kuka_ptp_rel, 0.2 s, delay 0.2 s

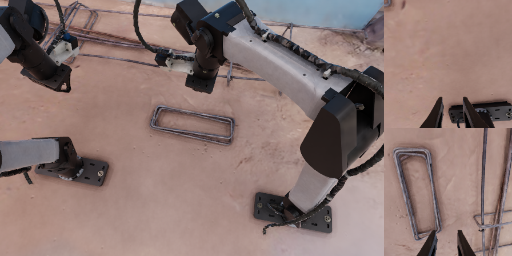R joints 50 106 95 -66 0 -36, 256 -5 164, 16 17 -97, 99 -8 14, 27. L joints 13 68 56 -73 -1 25, 190 359 138, 8 4 -100, -20 -98 -6, 27. Camera -100 -58 713, 38 7 -92, 19 -98 0

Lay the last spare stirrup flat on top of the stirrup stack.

R: PTP_REL {A1 0.10, A2 0.02, A3 0.21, A4 -0.20, A5 0.23, A6 0.07}
R: GRIP(27.5)
L: GRIP(27.5)
